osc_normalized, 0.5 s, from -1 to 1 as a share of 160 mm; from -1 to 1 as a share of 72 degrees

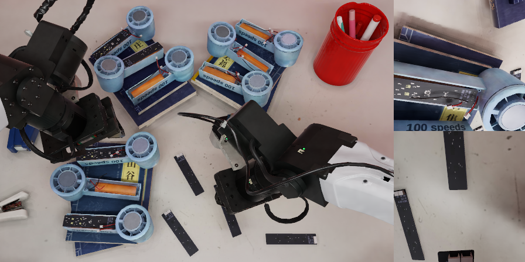R 182 -62 79, 4 38 -92, 37 -86 -34, 19. L 269 154 126, 12 -28 -95, 31 -90 30, 74. Camera -2 -3 711, 44 -2 -90, -2 -100 1

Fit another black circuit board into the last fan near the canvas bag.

[0.084, -0.003, 0.186, 0.177, -0.052, 0.081, 1.00, -0.059, -0.085, 0.155, -0.168, -0.106, -0.272, -0.59]
